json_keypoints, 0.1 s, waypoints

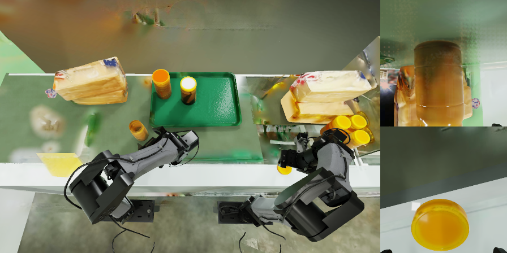R 178 -415 50, 0 1 -100, -26 -97 0, 82. L 268 161 88, 52 66 -54, -77 63 2, 79. Camera 19 -2 813, 39 -1 -92, 2 -100 2
{"right": {"points": [177.7, -415.5, 170.1, 190.6, -365.5, 50.3, 164.6, -464.3, 49.8]}, "left": {"points": [204.8, 81.7, 152.9, 229.4, 192.0, 89.2, 305.8, 129.4, 86.8]}}

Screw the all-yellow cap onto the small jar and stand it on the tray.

{"right": {"points": [179.0, -415.2, 146.7, 191.9, -364.4, 27.1, 165.2, -463.8, 26.3]}, "left": {"points": [229.8, 102.1, 139.2, 255.4, 211.5, 74.6, 331.5, 149.1, 74.0]}}
